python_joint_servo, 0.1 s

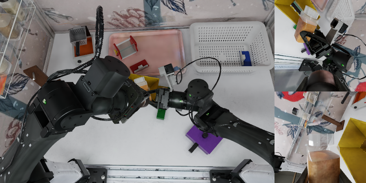R joints 40 83 43 33 -38 58, 256 43 260, 20 97 -9, 42 -17 -89, 40. L joints -51 84 116 -83 4 -90, 189 43 388, 32 -54 -78, 49 -61 62, 41. Camera -11 7 905, 40 8 -91, 2 -100 -8
right.servo_j([0.706, 1.447, 0.743, 0.582, -0.662, 1.020])
right.gripper.move(0.040)
left.servo_j([-0.898, 1.469, 2.022, -1.449, 0.074, -1.575])
left.gripper.move(0.041)

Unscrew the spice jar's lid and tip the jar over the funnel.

right.servo_j([0.698, 1.431, 0.682, 0.754, -0.641, 0.806])
right.gripper.move(0.000)
left.gripper.move(0.000)
